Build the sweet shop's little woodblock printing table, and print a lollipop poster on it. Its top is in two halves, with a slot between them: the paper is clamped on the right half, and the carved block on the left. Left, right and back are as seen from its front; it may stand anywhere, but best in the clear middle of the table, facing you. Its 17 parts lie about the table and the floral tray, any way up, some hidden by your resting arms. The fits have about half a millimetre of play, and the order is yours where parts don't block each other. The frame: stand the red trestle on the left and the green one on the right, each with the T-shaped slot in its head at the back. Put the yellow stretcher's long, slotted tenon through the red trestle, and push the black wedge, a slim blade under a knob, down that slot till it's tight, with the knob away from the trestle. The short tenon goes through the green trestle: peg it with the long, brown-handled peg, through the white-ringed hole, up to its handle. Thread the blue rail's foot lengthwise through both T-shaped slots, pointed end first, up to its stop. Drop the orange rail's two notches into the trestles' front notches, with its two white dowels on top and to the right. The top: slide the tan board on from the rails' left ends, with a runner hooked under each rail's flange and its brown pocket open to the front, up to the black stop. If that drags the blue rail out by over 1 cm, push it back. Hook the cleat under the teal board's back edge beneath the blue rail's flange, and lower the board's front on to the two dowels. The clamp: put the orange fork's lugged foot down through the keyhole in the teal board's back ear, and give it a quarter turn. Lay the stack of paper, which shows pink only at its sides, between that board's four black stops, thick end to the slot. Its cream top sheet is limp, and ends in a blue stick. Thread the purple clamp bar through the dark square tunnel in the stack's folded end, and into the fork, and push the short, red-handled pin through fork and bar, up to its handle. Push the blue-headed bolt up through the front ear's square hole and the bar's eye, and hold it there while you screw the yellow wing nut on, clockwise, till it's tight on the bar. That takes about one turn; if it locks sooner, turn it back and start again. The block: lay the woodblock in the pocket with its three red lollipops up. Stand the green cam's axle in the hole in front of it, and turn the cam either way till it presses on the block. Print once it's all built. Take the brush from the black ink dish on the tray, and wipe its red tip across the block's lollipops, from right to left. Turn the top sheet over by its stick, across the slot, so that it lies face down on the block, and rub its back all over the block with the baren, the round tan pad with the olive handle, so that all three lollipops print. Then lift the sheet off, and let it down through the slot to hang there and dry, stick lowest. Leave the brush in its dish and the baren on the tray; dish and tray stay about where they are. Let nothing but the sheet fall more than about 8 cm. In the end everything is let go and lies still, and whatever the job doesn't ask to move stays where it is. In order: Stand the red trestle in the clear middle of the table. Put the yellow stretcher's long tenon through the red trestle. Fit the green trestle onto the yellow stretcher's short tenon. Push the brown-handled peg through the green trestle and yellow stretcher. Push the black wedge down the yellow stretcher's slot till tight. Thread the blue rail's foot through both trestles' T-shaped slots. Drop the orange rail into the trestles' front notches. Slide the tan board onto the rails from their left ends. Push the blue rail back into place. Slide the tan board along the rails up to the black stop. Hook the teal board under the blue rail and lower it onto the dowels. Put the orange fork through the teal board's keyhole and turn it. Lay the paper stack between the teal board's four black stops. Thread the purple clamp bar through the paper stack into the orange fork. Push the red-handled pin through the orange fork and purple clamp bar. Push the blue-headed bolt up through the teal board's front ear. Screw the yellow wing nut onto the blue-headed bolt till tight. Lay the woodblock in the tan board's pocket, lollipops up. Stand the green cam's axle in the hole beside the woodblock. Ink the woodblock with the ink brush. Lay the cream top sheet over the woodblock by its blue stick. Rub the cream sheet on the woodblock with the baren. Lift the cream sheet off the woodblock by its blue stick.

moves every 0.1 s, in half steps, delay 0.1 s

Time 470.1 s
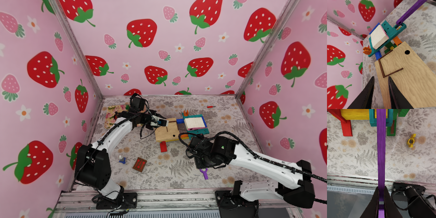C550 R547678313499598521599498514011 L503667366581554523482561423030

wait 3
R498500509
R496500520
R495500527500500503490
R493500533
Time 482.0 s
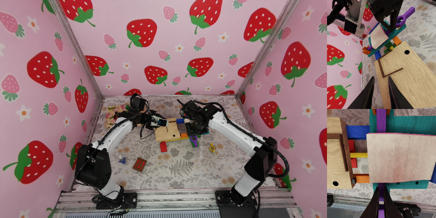C550 R541678353497598521599500515011 L503668366581554523482560422030

hold
R503502497
R503502497
R503502497
hold
hold
R503502497
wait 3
R502502501
R500502503
R500502506
R498502509
R499502510
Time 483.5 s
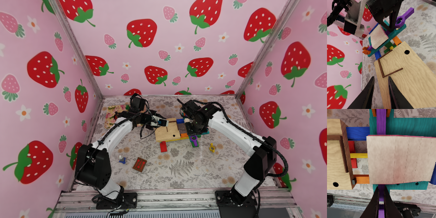C550 R541678354497598520599500515011 L503668366581554523482560422030

R499504510
R499504510
R499504507
R499504507
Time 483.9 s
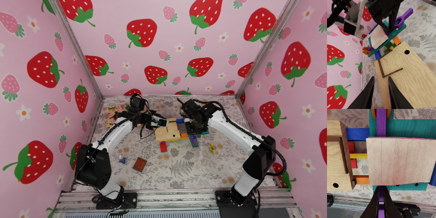C550 R541678354497598520599500515011 L503668366581554523482560422030

R500504506
R500504506
R499504504
R499504504
R499502504
R499502504
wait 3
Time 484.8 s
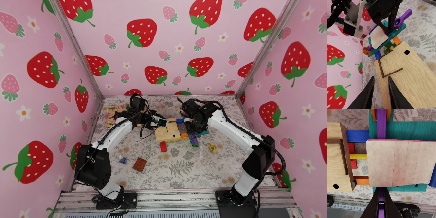C550 R541678355497598520599500515011 L503668366581554523482560422030

R499504502
R499504504
R499504504
R499504504
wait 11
R499502502497500500525
R499502502497500500525
R500500500500500500519
R495492496
R495492496
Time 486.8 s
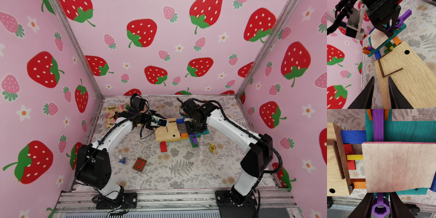C550 R541680356499598519599499514034 L503668366581554523482560422030

R497492495
R500492494
R500492494
R501492496
R501494496
R501492496
R501494496
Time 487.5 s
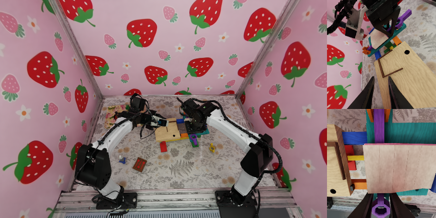C550 R541680357498598520599499514034 L503668366581554523482560422030

R501494496
R501494496
R500494497
R500494497
